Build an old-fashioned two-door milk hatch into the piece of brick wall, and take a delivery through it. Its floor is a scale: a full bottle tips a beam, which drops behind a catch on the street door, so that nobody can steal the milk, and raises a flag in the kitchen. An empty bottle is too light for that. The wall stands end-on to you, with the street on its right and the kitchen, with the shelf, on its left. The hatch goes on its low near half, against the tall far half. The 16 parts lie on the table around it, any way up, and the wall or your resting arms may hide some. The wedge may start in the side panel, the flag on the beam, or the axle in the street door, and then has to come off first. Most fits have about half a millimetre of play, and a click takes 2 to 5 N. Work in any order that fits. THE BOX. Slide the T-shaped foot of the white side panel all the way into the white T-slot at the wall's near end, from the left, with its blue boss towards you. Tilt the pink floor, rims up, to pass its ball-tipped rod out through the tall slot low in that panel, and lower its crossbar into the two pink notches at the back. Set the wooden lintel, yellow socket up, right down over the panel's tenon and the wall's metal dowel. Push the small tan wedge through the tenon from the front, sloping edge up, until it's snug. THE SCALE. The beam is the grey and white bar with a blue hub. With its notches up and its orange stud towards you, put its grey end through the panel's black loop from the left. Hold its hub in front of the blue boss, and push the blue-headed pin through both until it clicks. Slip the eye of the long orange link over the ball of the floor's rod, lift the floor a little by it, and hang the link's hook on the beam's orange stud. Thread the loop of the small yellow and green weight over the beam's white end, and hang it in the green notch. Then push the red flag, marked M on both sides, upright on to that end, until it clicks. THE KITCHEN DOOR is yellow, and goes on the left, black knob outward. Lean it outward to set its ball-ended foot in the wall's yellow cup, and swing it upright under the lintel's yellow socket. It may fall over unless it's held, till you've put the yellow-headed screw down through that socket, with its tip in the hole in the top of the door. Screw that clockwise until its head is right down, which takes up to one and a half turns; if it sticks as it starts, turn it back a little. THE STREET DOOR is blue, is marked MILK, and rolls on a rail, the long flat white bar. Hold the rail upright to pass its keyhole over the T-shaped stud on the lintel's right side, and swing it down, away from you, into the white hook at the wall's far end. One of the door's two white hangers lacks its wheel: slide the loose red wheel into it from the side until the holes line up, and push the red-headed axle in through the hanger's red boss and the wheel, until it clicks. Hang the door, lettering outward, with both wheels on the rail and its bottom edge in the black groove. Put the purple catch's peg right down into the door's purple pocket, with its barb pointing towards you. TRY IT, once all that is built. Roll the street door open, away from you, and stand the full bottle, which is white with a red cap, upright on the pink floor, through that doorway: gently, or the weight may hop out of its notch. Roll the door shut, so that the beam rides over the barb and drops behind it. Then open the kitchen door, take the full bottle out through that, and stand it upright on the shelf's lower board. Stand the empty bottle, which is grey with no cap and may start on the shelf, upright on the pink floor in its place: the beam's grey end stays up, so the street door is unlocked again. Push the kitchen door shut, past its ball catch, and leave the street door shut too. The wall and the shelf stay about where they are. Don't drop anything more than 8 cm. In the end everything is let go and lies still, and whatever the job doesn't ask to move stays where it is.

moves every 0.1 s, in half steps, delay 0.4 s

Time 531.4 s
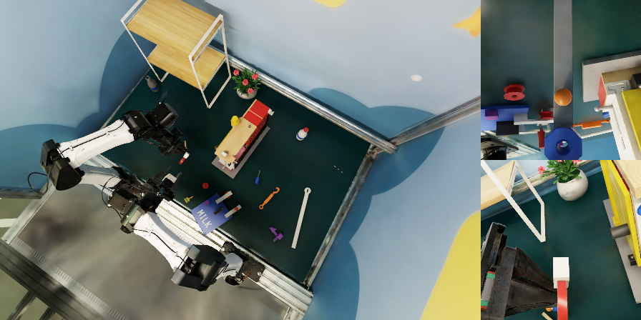C578 R441697283546529584574539445038 L445721303554579471564484575010

hold
hold
hold
hold
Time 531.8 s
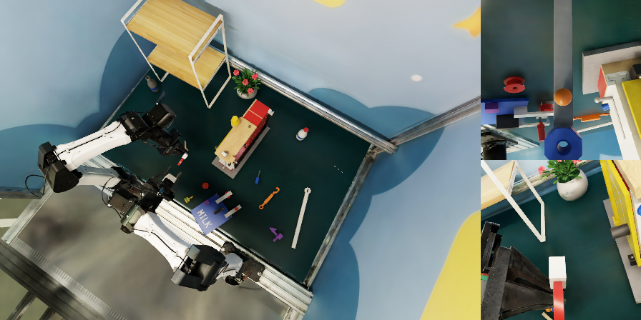C578 R441697283546529584574539445038 L445719302556578471564482575010

R498502515502498499500
R496504531504494500500
R505506544504494500500
R513500554506494501500
R520486558508496505500
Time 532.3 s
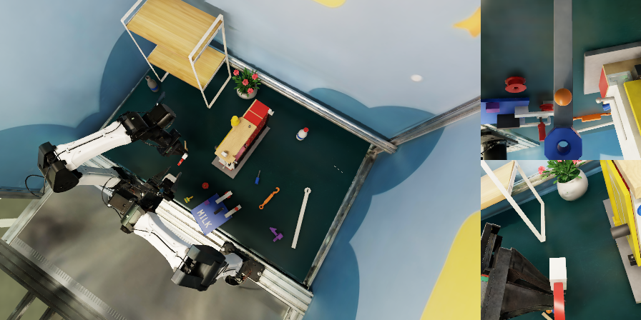C578 R441698283546529584574539445038 L445719301556578470564483575010

R522478553507496507500
R510472539506494510500
R508476531505494511500
R507480526504494510500
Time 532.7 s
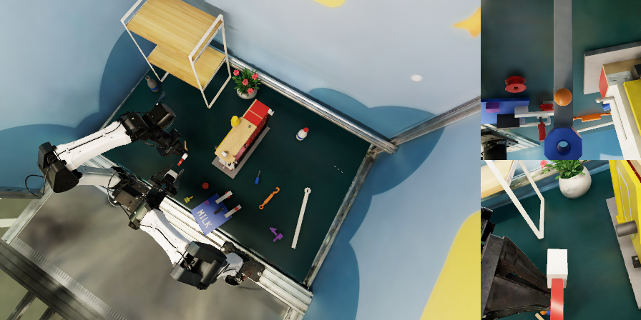C578 R442703288546528584577534447038 L445719301556578470564483575010

R511484524501496509500
R510482520502498511500
R509482518502498511500
R509484518502498511500
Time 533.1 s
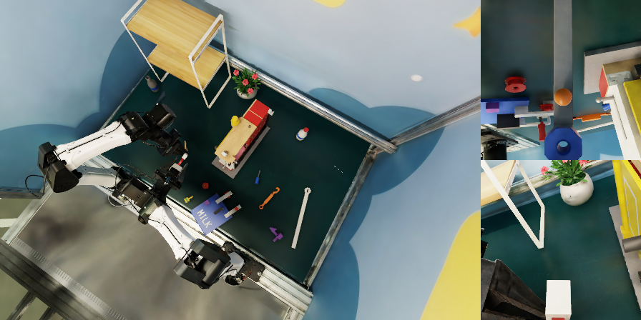C578 R445704293546526585578534447038 L445719301556578470564483575010

R512488519501498509500
R512488519501498509500
R507486515501496509500
R502484511503496508500
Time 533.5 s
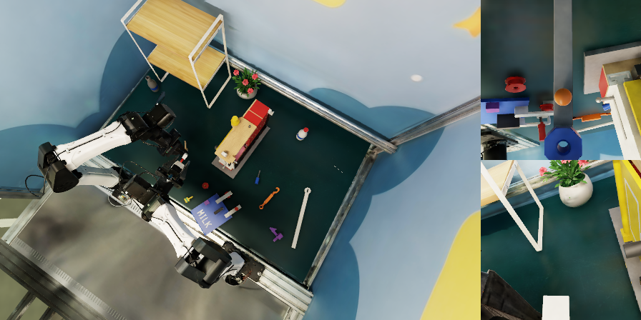C578 R446704295547526585578534447038 L445719301556578470564483575010

R500484507503496508500
R500482507504496510500
R500482507504496510500
R500480507502496511500
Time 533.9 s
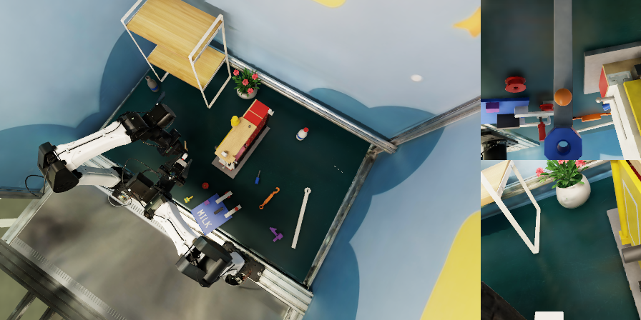C578 R448705296547526584577533446038 L445719301556578470564483575010

R502480506504498510500
R500482504503498508500
R499490503
hold
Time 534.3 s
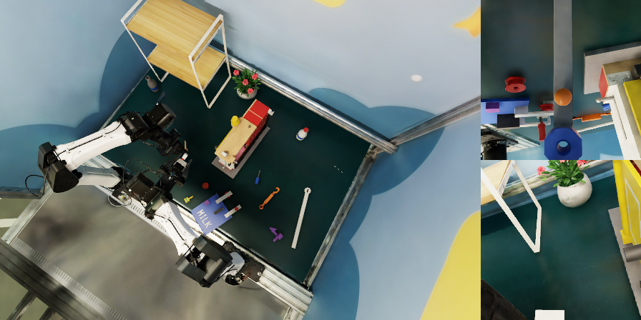C578 R448706297547526584578533447038 L445719301556578470564483575010

hold
hold
hold
R499502498499500498480
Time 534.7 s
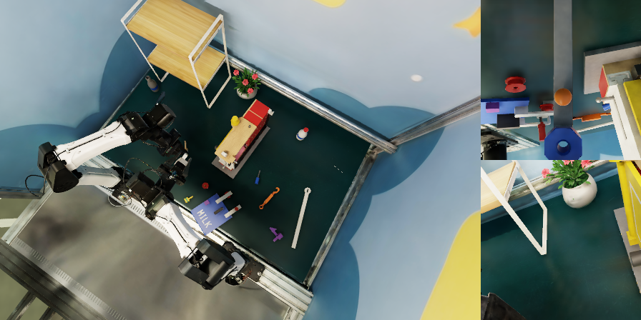C578 R448703297544527585577537448038 L445719301556578470564483575010

R496502498499500498480
R496502498499500498471
R496502498499500498481
R496502498499500498488
